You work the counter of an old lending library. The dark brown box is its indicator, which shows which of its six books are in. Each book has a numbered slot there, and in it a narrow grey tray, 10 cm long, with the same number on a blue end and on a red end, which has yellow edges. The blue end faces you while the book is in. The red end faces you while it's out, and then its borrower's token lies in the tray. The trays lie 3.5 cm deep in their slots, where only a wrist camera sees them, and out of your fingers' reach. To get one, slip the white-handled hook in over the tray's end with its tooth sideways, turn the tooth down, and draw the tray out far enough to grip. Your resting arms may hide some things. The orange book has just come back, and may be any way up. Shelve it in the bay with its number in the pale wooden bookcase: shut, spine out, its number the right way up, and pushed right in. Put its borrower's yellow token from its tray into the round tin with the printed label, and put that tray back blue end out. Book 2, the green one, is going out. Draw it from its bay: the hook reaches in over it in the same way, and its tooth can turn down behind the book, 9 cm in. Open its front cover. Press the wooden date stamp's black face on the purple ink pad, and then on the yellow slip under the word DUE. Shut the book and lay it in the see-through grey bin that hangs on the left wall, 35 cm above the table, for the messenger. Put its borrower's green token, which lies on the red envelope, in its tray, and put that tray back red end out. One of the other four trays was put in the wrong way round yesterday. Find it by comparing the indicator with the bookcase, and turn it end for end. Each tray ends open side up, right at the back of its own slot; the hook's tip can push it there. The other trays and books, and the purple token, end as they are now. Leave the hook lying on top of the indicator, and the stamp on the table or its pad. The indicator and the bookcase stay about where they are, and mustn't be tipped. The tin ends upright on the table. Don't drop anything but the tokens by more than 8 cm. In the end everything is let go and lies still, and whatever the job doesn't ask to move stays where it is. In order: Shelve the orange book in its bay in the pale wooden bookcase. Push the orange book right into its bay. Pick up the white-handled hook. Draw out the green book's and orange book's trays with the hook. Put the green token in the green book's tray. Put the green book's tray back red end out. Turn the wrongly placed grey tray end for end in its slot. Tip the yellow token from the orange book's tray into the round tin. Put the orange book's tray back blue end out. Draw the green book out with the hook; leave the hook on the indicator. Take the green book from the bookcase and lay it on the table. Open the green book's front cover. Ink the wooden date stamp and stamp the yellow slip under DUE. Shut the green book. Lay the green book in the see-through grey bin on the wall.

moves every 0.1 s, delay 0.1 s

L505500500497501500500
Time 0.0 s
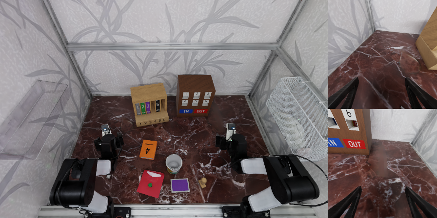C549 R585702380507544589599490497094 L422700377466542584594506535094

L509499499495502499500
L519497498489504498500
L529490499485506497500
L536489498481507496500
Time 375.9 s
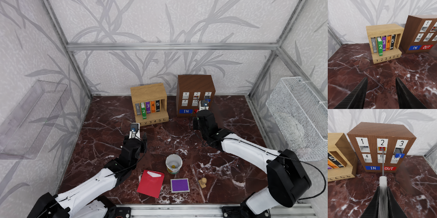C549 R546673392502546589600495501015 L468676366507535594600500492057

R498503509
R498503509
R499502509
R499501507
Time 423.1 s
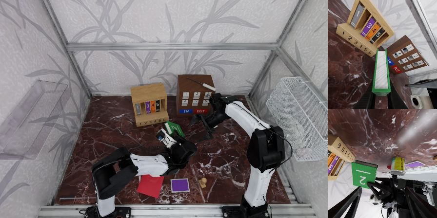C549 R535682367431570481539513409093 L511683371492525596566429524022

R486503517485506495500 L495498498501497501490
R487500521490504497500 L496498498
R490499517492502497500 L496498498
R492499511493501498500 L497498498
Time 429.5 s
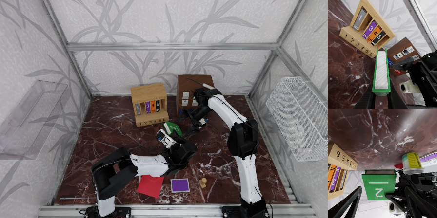C549 R521685378433570475535499406093 L510682371489524596566429525022

R490508502
R491509502
R491510503
R490512503498500502500
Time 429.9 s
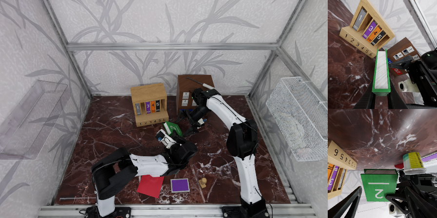C549 R519685378434570475536501407093 L510682371489524596566429525022

R490514502498500502500
R490515502497500502500
R489517502497500502500
R489518502496500502500
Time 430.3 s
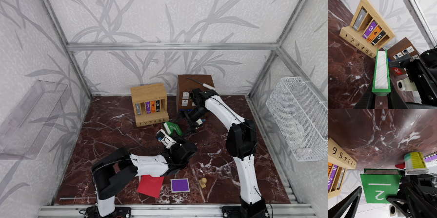C549 R517686377433570475537502407093 L510682371489524596566429525022

R492518502496500502500
R492520502496500502500
R491522502495500502500
R490524502495499502500
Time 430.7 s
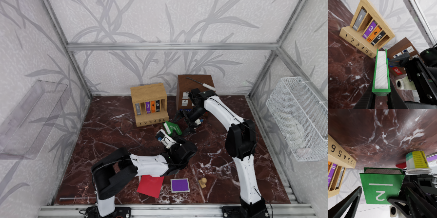C549 R515686377433569475537503407093 L510682371489524596566429525022

R490522501495499501500
R492520502496500501500
R494517503497500501500
R496515504497500502500
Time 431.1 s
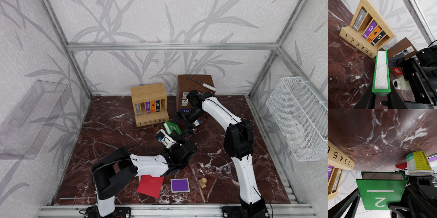C549 R514688377433569473538501408093 L510682371489524596566429525022

R497515503497500501500
R497515503497500501500
R497515503497500501500
R497515503497500501500
R497515503497500501500
R497514503497500501500
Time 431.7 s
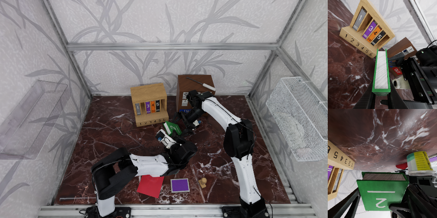C549 R513689377432568473538500408093 L510682371489524596566429525022

R498509502
R499503502
R499498502
R500498501
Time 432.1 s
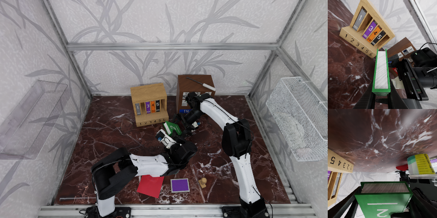C549 R513692377432568471538499408093 L510682371489524596566429525022

R500498501
R500498501
R500498501
R500498501
hold
R500498501
R500498501
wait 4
R500499501500500500460
R500500501500500500460
R500500501500500500460
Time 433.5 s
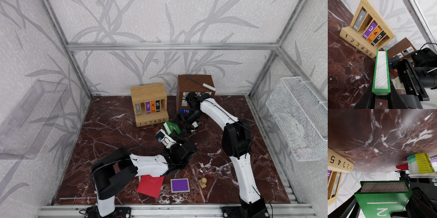C549 R513692377432567471538498408080 L509682371489524596566429525022

R500500501500500500460
R500500501500500500460
L501501500500501500531
L501501500500501500531
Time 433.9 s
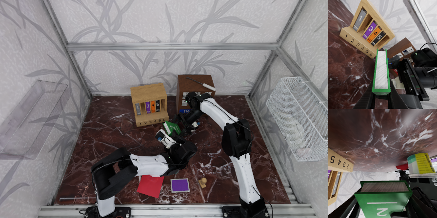C549 R513692377432567471538498408080 L509682371489524596566429525026

L501501500500501500526
hold
R500502499
hold
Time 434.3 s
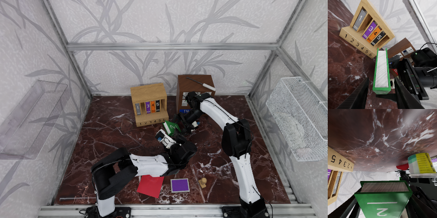C549 R513691377432567471538499408080 L509682371489524597565429525052

L501500494
L502498489
L503495477
L502492468
